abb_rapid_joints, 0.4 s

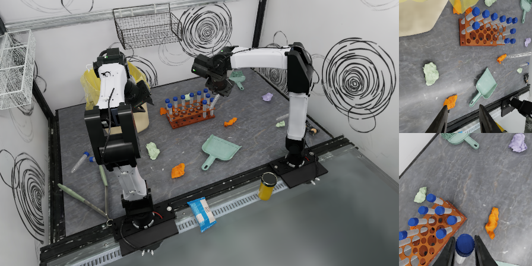R joints 40 102 89 -66 36 91, 343 -144 182, 51 -35 -79, -75 -63 -20, 21. L joints -10 81 83 -69 24 -16, 291 182 241, 27 -46 -85, -6 -88 47, 35. Camera -439 297 792, 66 -29 -69, -40 -92 0
T_ROB_R: MoveAbsJ [40.5,101.6,89.0,-66.1,36.5,90.7], vmax, fine, tool0;
T_ROB_R: g_MoveTo 20.6;
T_ROB_L: MoveAbsJ [-10.0,81.5,82.8,-69.4,23.8,-16.0], vmax, fine, tool0;
T_ROB_L: g_MoveTo 34.6;

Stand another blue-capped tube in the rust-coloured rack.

T_ROB_R: MoveAbsJ [44.9,106.9,96.7,-68.4,48.2,93.4], vmax, fine, tool0;
T_ROB_R: g_MoveTo 6.9;
T_ROB_L: MoveAbsJ [0.5,80.3,86.0,-83.9,21.0,-16.6], vmax, fine, tool0;
T_ROB_L: g_MoveTo 35.8;
